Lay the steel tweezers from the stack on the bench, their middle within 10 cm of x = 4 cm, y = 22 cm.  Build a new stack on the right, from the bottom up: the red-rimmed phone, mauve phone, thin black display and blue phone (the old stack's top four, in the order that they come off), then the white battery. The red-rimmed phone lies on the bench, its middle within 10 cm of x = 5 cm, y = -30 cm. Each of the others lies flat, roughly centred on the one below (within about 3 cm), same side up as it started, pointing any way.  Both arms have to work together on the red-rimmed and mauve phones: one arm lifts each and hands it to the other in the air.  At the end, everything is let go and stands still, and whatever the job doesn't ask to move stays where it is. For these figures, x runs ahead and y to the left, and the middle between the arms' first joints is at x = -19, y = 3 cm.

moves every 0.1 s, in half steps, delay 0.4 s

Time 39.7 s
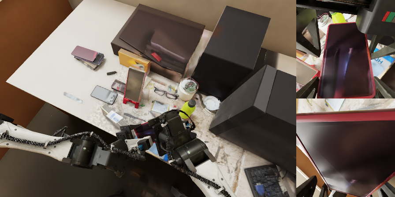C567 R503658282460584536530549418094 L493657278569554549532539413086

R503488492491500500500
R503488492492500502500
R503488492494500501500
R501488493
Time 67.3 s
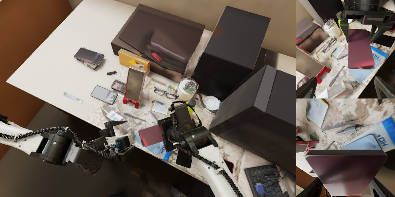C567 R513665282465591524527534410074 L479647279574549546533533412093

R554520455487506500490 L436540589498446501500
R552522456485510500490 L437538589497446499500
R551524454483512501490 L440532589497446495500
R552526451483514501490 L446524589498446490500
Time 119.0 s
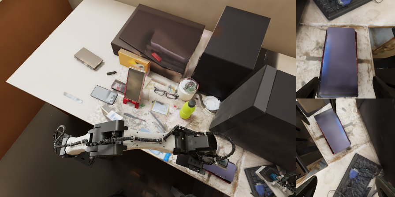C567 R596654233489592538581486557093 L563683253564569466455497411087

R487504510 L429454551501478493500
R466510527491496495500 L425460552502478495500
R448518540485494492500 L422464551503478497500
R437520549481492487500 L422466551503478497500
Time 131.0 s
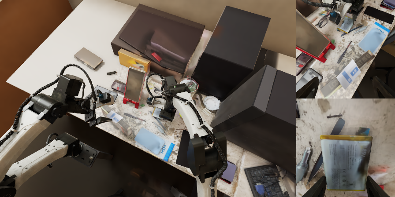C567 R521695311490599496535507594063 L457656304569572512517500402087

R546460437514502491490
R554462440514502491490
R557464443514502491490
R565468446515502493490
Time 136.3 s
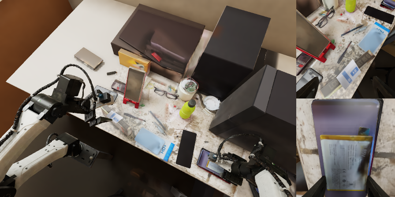C567 R581691247487599506546501589063 L457656304569572512517500402087

hold
hold
R500488500
R500478500
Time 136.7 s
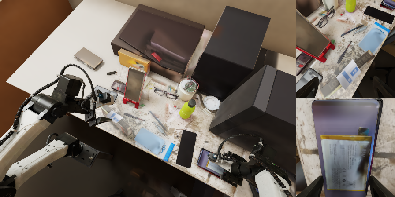C567 R581691247487599506546500589074 L457656304569572512517500402087

R502458499499502498520
R507442501499504498520
R517428494502516499511
R523424483500528500500
R524424471499540503500
R523424469500544504500
R523424469499546507500
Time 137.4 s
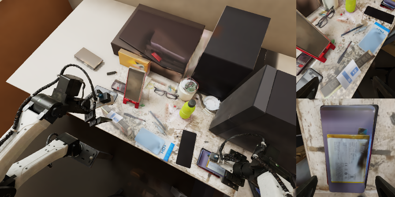C567 R581686247488599507547500589093 L457656304569572512517500402087

R523426469499548507500
R521424470499548507500
R521424470501548506500
R510446480500534504500
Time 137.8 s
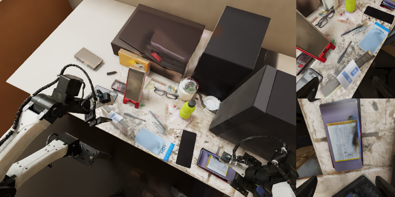C567 R586675243490599510561498579093 L457656304569572512517500402087

R502468490500520504500
R495488498500510504500
R501490502499508503500
R505490502500506500500
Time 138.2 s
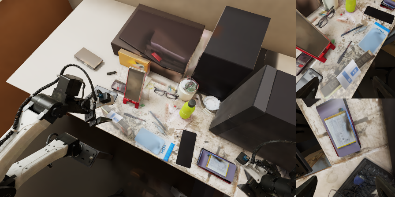C567 R591664238491599513578499563093 L457656304569572512517500402087

R506492504
R506492504
R506496504
R503498503
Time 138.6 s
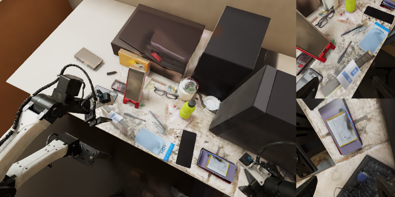C567 R590662237489599513581501559093 L457656304569572512517500402087

hold
hold
hold
hold
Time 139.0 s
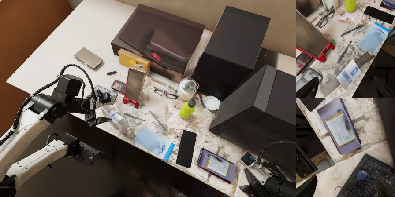C567 R591661237490599514582500558093 L457656304569572512517500402087

hold
hold
hold
hold
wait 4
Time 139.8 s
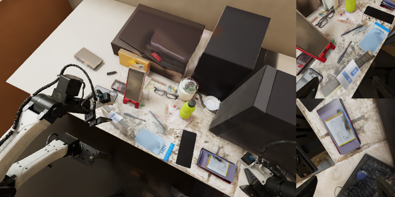C567 R591661237490599514582500557093 L457656304569572512517500402087

hold
hold
hold
hold
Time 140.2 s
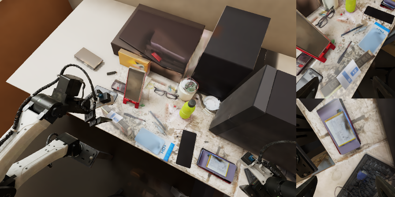C567 R591661237490599513582500557093 L457656304569572512517500402087

hold
hold
hold
hold
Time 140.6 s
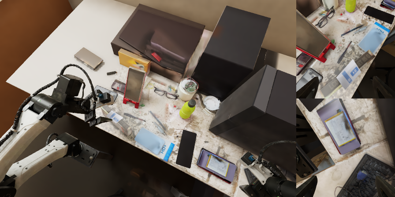C567 R591661237490599513582500557093 L457656304569572512517500402087

done
